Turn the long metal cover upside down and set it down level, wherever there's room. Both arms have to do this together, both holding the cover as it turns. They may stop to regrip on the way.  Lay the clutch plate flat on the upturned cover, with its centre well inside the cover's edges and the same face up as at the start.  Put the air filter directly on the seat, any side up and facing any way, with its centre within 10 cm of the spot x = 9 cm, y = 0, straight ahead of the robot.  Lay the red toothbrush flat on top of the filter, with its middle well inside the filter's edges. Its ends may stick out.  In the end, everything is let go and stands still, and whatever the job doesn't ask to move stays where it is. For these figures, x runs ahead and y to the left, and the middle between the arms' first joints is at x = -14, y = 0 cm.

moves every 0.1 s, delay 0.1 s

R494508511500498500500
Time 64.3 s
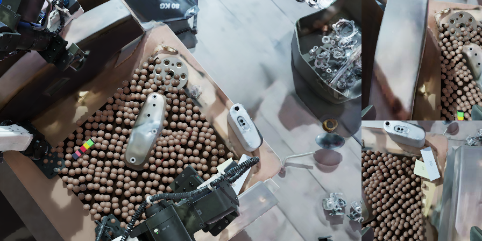C578 R521706255534589530568499427094 L436707345533589531570499429094

R488516523500496500500
R483522532501494500500
R489510523503497498500
R491505522505498495500
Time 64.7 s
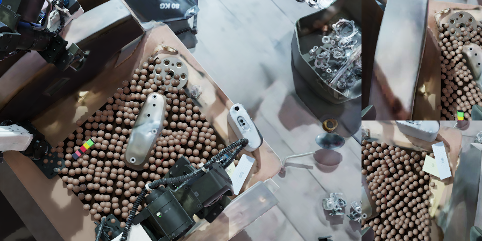C578 R516715263526592530574500433094 L436707345533589531570499429094

R490505525505498494500
R485512532505496496500
R491507524505498497500
R493507524505499496500
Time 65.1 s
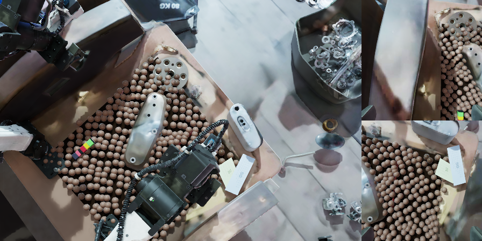C578 R512719270526591532577500437094 L436707345533589531570499429094

R491509528505498496500
R485515535504496497500
R491509526504498497500
R494510526504499497500
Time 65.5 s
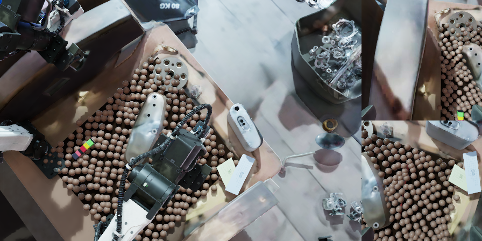C578 R506725279525590535581500442094 L436707345533589531570499429094

R493514530504498498500
R487521536503496499500
R492516528502497499500
R493514529503498499500
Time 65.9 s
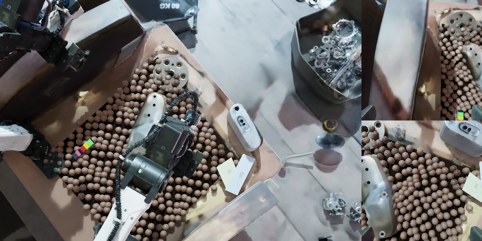C578 R503730286524590537584500445094 L436707345533589531570499429094

R492514531504497498500
R486520537503495498500
R490516528502497499500
R491515529503497499500
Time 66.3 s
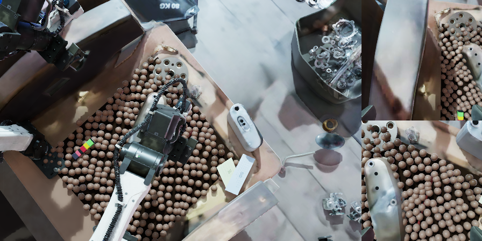C578 R498737296522590539587500451094 L436707345533589531570499429094

R491515531504497499500
R485521537503495499500
R489517528502497499500
R490516528503497499500
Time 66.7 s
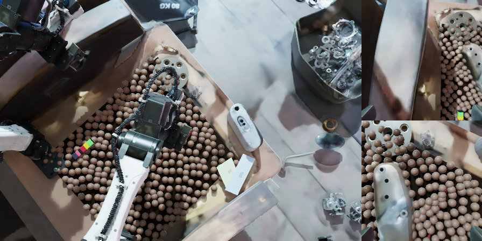C578 R494743304519589540590500456094 L436707345533589531570499429094

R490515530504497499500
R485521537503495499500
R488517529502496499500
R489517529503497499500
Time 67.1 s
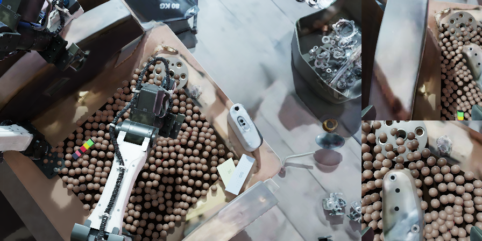C578 R489750312517590541592500461094 L436707345533589531570499429094

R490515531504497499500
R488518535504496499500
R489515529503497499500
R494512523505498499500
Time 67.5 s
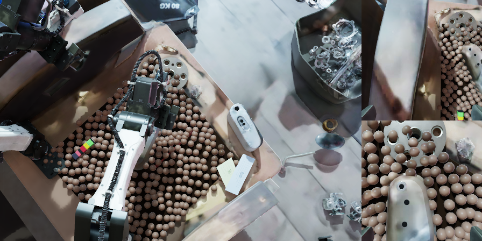C578 R486757318515590541594500465094 L436707345533589531570499429094

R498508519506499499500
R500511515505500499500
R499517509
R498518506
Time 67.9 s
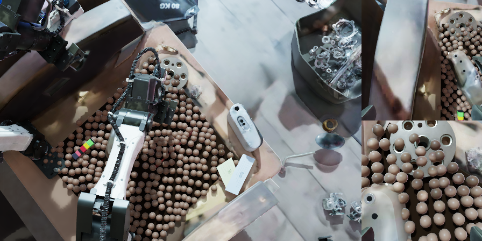C578 R486760322516588545594501466094 L436707345533589531570499429094

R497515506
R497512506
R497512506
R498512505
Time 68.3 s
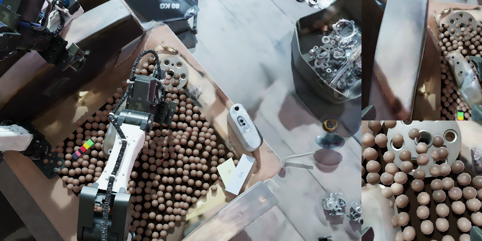C578 R485764323515588545594501466094 L436707345533589531570499429094

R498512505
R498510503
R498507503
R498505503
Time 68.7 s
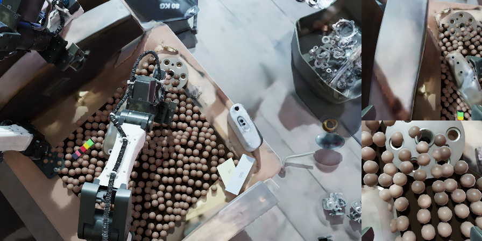C578 R485766324515588545594501466094 L436707345533589531570499429094

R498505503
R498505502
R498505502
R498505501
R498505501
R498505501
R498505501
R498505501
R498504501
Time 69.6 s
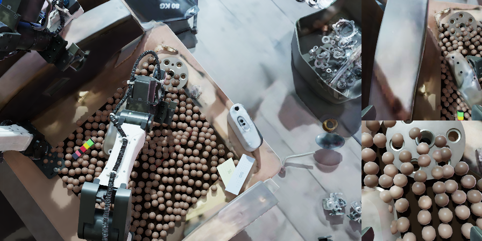C578 R485766324516588546594501466094 L436707345533589531570499429094

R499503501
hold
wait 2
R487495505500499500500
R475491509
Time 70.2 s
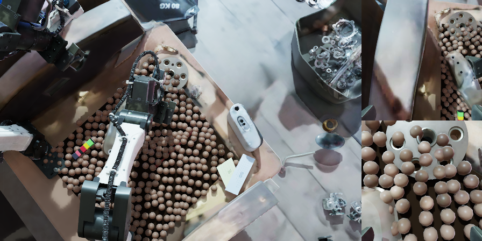C578 R485767324516588545594501466094 L436707345533589531570499429094

R468488512
R472485513
R487487507
R492495502
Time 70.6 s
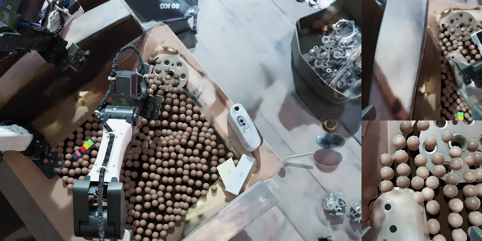C578 R474764329514587548595502469094 L436707345533589531570499429094

R493501500497502499500
R490504501
R490502502
R493499503
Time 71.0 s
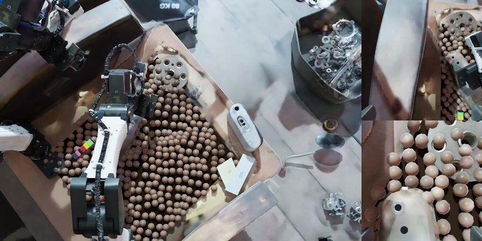C578 R471767329515587546595500468094 L436707345533589531570499429094

R494497505
R494496506
R494496506
R495495506
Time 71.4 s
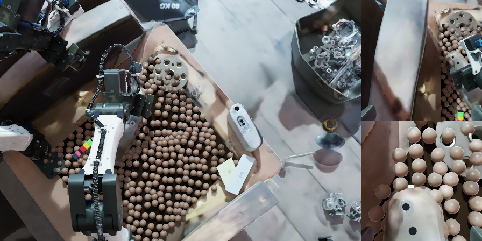C578 R468768330515588545595500468094 L436707345533589531570499429094

R498494505
R499493505
R501492505
R501492505
